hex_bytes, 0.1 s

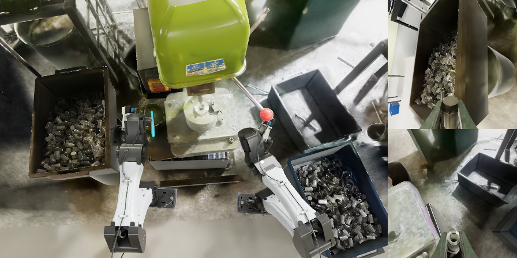R 224 1042 348, 27 61 74, 90 10 -42, 16. L -323 979 330, -67 57 47, 69 71 13, 20. Camera 1183, -3 95 32, 100 3 0

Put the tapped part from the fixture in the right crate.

7D494E85C725777894E308828D27C084F8DD9B0D65
